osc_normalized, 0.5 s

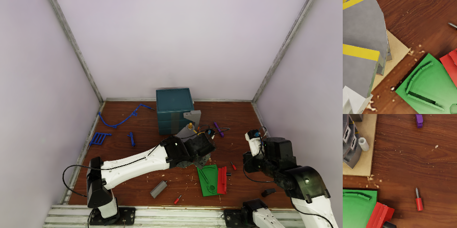R 190 -268 256, 64 11 -76, 17 -99 0, 0. L 210 -84 235, 48 -40 -78, -65 -76 0, 0. Camera -110 35 874, 64 1 -77, 2 -100 0

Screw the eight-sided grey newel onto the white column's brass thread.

[-0.002, 0.002, -0.001, 0.000, 0.000, 0.000, 1.00, 0.018, 0.250, -0.008, 0.006, 0.003, 0.001, 1.00]
